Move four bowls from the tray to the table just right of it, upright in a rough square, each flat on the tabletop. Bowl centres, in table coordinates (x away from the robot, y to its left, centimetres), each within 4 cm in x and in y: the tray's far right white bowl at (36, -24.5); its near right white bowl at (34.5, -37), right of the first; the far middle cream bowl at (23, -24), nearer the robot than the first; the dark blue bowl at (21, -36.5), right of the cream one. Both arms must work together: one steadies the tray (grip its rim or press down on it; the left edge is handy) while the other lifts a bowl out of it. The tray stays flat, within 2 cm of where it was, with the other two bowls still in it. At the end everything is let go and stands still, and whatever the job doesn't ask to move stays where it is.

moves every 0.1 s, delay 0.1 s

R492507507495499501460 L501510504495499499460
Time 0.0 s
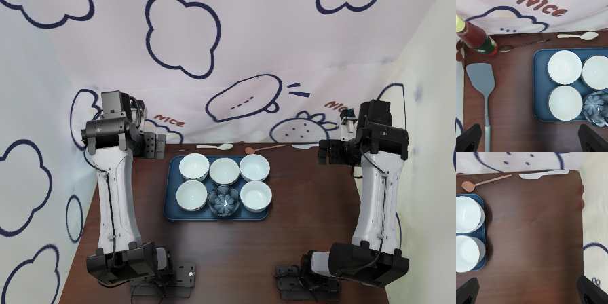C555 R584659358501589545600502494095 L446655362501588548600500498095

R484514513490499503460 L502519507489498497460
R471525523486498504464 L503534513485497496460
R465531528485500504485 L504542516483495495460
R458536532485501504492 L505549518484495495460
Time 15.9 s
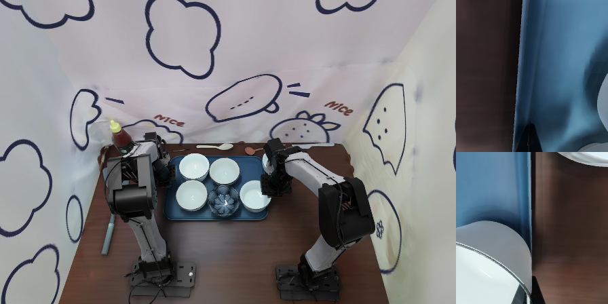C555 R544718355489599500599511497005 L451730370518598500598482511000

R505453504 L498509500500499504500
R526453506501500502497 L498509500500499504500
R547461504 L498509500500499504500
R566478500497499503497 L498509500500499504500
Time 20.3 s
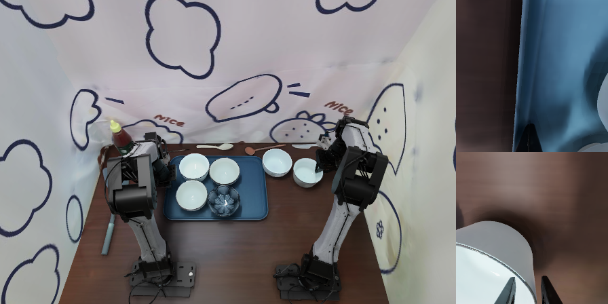C555 R596719381483598497598517497026 L451730370518598500598483511000

R501506499 L498509500500499504500
R501503500 L498509500500499504500
R504489500501500499514 L498509500500499504500
R505476500500500499514 L498509500500499504500
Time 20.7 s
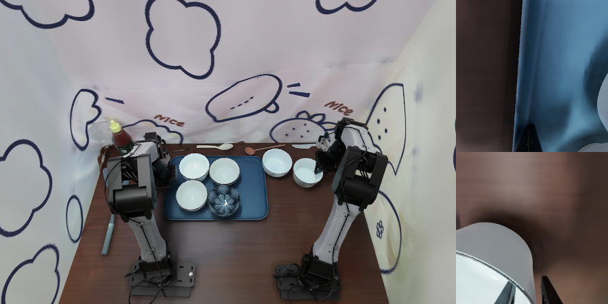C555 R596721381483598497598517497029 L451730370518598500598483511000

R507456500500500499508 L498509500500499504500
R508440500501500500500 L498509500500499504500
R483444498499499502500 L498509500500499504500
R456453493497499504500 L498509500500499504500
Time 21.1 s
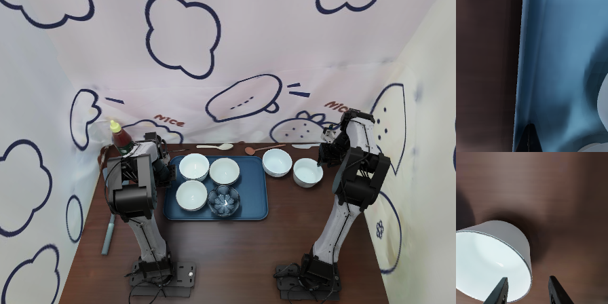C555 R598710384484599501599516497040 L451730370518598500598483511000

R430471491496499505500 L498509500500499504500
R415479495498500505500 L498509500500499504500
R414485497500502505500 L498509500500499504500
R419490500501505505500 L498509500500499504500
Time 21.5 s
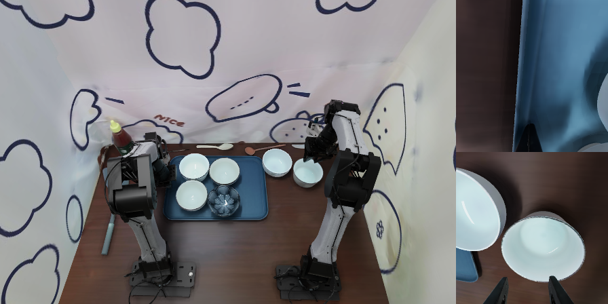C555 R578702383481598496598519501040 L451730370518598500598483511000

R424493505502506505500 L498509500500499504500
R423493507503507504500 L498509500500499504500
R422492508503507504500 L498509500500499504500
R422492508503507505500 L498509500500499504500
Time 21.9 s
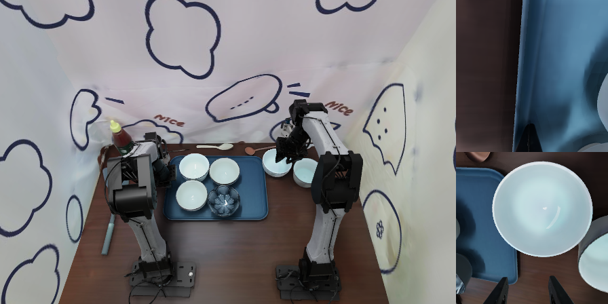C555 R553702382477597496597523502040 L451730370518598500598483511000

R425493508503507504500 L498509500500499504500
R428495511503507504500 L498509500500499504500
R438504512502506503500 L498509500500499504500
R448514510500506502500 L498509500500499504500
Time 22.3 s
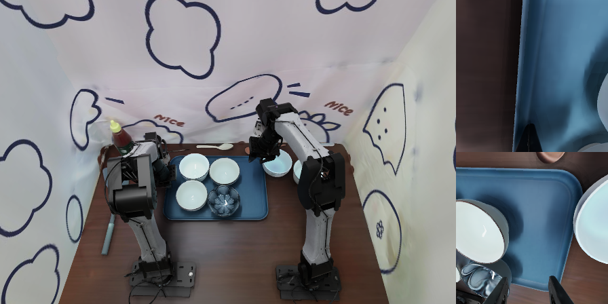C555 R528701381474597498597526502040 L451730370518598500598483511000

R470521507499506501500 L498509500500499504500
R485521507501505500500 L498509500500499504500
R494514507502504500500 L498509500500499504500
R496509505501503500500 L498509500500499504500
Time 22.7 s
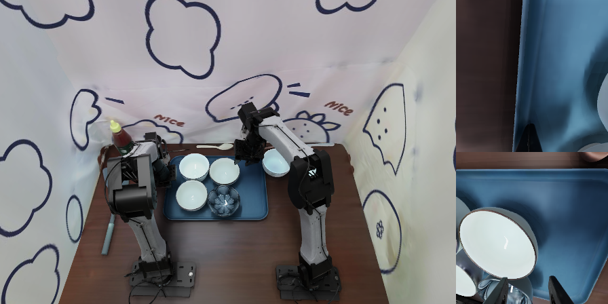C555 R518706381473596498596527499040 L451730370518598500598483511000

R498503506 L498509500500499504500
R499503505 L498509500500499504500
R499503504 L498509500500499504500
R499503503 L498509500500499504500
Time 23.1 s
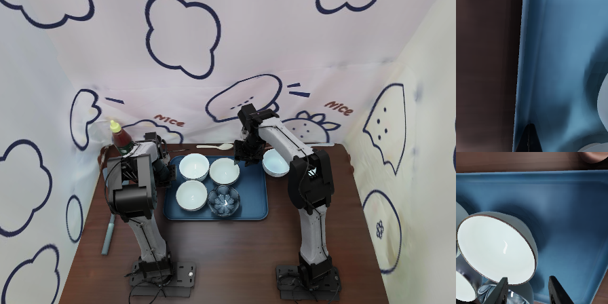C555 R518707382473596499596527498040 L451730370518598500598483511000

R500503502 L498509500500499504500
R500503502 L498509500500499504500
R500503501 L498509500500499504500
R501503500 L498509500500499504500
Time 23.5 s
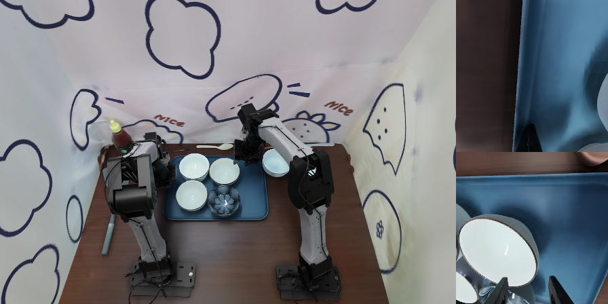C555 R518707383472596499596528497040 L451730370518598500598483511000

R501501500 L498509500500499504500
L498509500500499504500
L498509500500499504500
R498510499 L498509500500499504500
R497521498 L498509500500499504500
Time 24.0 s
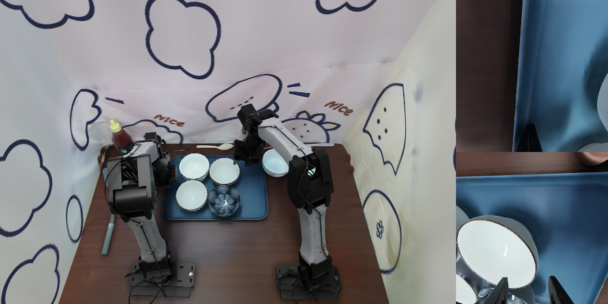C555 R518708383473596499596527496040 L451730370518598500598483511000

R495530496501500500500 L498509500500499504500
R493533496 L498509500500499504500
R492523500503499501500 L498509500500499504500
R493513504504499501500 L498509500500499504500
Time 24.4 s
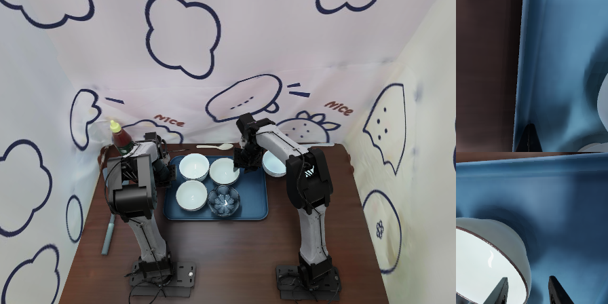C555 R518717380474596497596526496040 L451730370518598500598483511000

R495505506504500501460 L498509500500499504500
R497503503503500500460 L498509500500499504500
R497502501501500500483 L498509500500499504500
R500503499 L498509500500499504500
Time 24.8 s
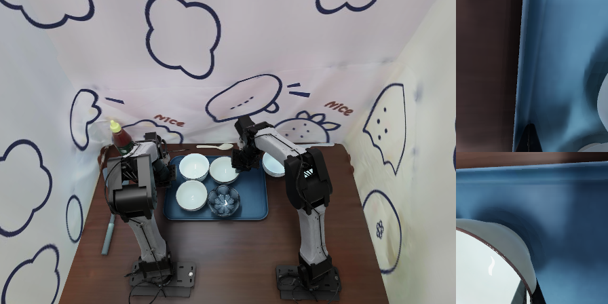C555 R516719381472596500596528497005 L451730370518598500598483511000

R500503499 L498509500500499504500
R500503499 L498509500500499504500
R500494499 L498509500500499504500
R500485499 L498509500500499504500
R503469499 L498509500500499504500
R506454500 L498509500500499504500
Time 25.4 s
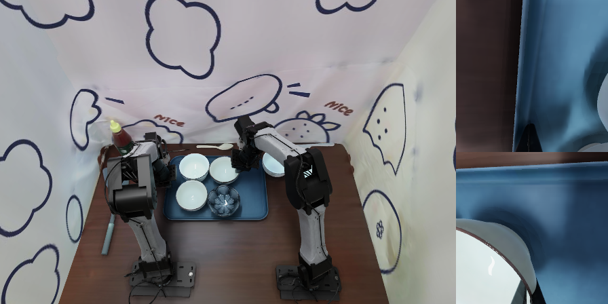C555 R516719381474596500596526497005 L451730370518598500598483511000

R528453496 L498509500500499504500
R549458490 L498509500500499504500
R566468475 L498509500500499504500
R571471466502498503496 L498509500500499504500
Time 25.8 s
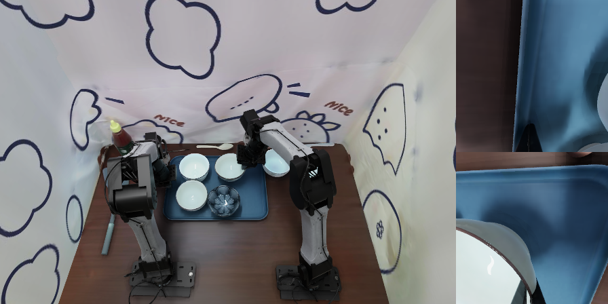C555 R525712381477597499597523495005 L451730370518598500598483511000

R563474460504496504496 L498509500500499504500
R557476460505494505496 L498509500500499504500
R554481464505493505496 L498509500500499504500
R555486468505493505496 L498509500500499504500
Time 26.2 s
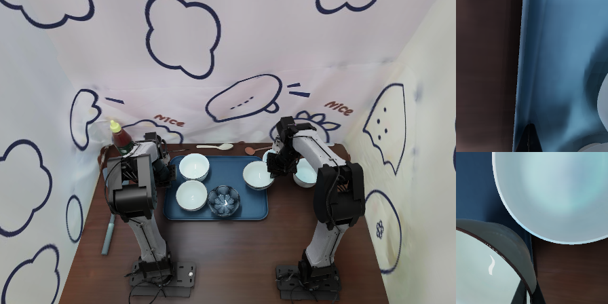C555 R549710369478597498597522491005 L451730370518598500598483511000

R545497478505494505496 L498509500500499504500
R533506485505493505496 L498509500500499504500
R513509493505493505496 L498509500500499504500
R501508501507493505496 L498509500500499504500
